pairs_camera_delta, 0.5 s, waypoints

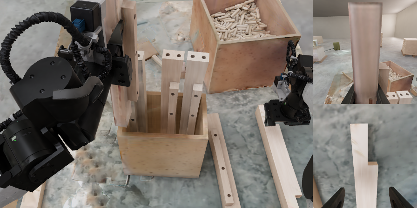R 362 55 947, -1 45 89, 100 -3 3, 67. L -74 -125 514, 19 -86 48, 98 16 -10, 28. Camera 882, 0 -60 -80

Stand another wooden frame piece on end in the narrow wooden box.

R: position x=-1 y=+31 z=+41 rotation rx=-0.2 ry=+0.0 rz=+0.0 grip=+1 | L: position x=+55 y=-30 z=+11 rotation rx=+1.9 ry=-0.5 rz=-2.9 grip=-28
